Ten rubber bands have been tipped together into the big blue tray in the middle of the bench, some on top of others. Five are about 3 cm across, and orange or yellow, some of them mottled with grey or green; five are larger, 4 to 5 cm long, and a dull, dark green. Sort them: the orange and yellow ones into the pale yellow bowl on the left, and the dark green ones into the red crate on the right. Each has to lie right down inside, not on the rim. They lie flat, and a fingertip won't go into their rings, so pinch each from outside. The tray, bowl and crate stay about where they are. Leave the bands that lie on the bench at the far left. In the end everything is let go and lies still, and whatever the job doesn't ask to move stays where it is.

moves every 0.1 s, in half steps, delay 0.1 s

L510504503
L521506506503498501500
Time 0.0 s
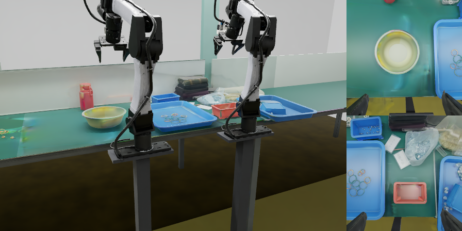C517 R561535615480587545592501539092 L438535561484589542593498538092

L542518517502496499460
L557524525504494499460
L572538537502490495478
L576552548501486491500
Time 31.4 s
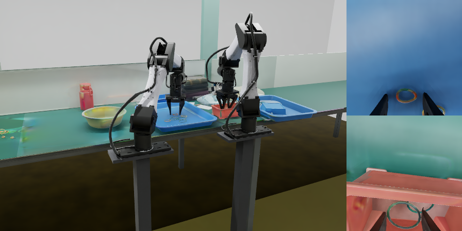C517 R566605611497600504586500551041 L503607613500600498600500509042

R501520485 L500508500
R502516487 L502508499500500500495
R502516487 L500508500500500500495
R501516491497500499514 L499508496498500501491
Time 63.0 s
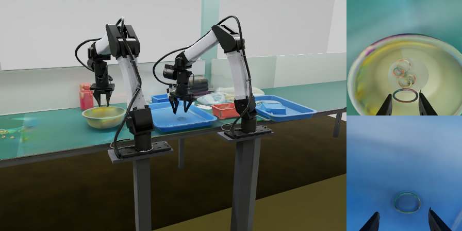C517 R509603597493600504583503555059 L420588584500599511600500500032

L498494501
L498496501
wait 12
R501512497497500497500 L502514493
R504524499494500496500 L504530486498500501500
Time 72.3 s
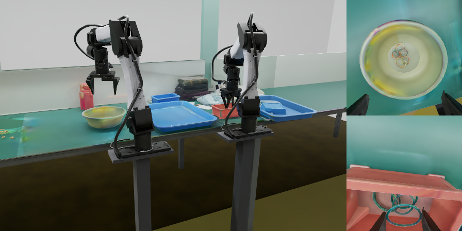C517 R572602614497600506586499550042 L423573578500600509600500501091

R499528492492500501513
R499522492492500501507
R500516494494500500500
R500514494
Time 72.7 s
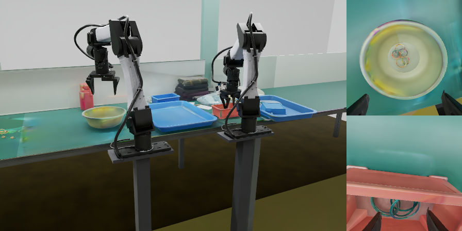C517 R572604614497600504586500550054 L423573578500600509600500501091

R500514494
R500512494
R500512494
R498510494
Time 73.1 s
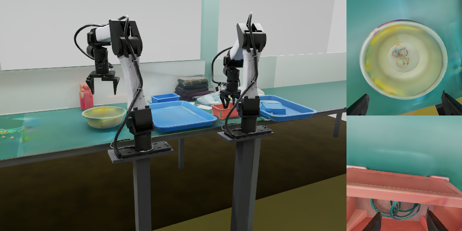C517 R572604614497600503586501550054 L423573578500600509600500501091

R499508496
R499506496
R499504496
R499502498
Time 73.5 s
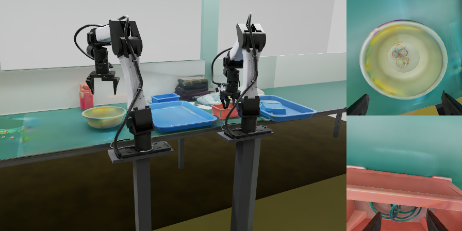C517 R572605613497600502586501550054 L423573578500600509600500501091

R499502498
hold
R499488504506500500500
R499474509511500502500
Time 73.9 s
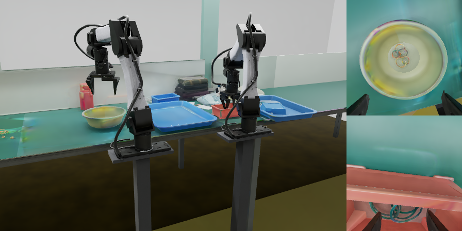C517 R572605613497600502586501550054 L423573578500600509600500501091

R498444513522500503500
R498414518531500504500
R499394504526500502500
R502388489515500501500
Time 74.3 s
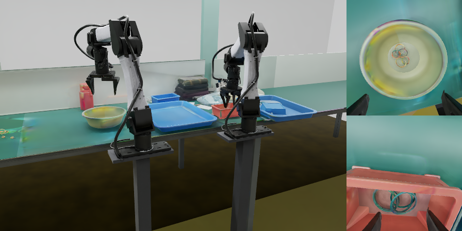C517 R572597613497599511586497550054 L423573578500600509600500501091

R502390489503500501537
R501390496498500501537
R501418502494500500518
R501444508491500499500
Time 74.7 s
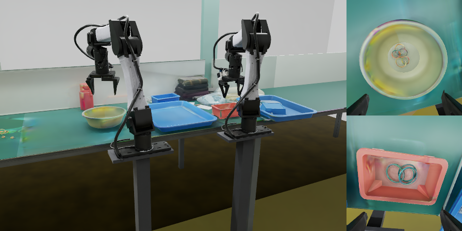C517 R573582609497600505586500550091 L423573578500600509600500501091

R501470508
R501482510
R499482509
R499480509
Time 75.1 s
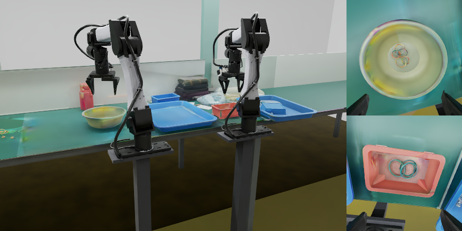C517 R573581609498600501586502550091 L423573578500600509600500501091

R501482508
R501482508
R500486506
R499492504
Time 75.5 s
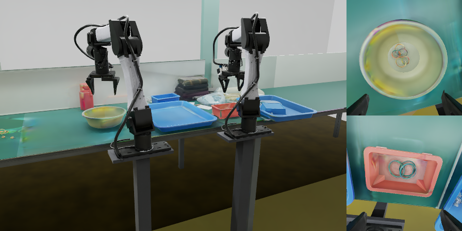C517 R573579610497600502586501550091 L423573578500600509600500501091

R501496502
hold
hold
hold
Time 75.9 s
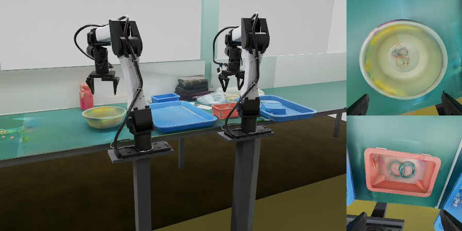C517 R573579610497600502586501550091 L423573578500600509600500501091

hold
hold
hold
hold
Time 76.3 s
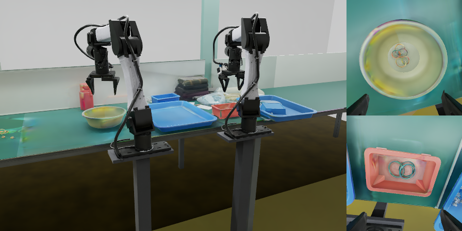C517 R573579610497600502586501550091 L423573578500600509600500501091

hold
hold
hold
hold
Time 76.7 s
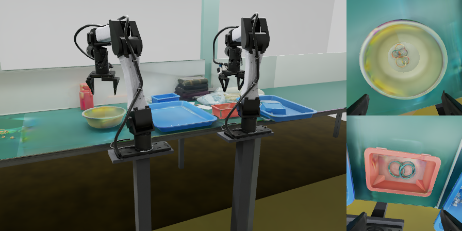C517 R573579610497600502586501550091 L423573578500600509600500501091

hold
hold
hold
hold
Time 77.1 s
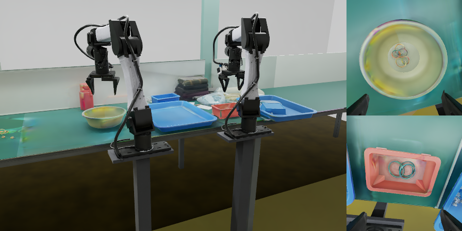C517 R573579610497600502586501550091 L423573578500600509600500501091

done
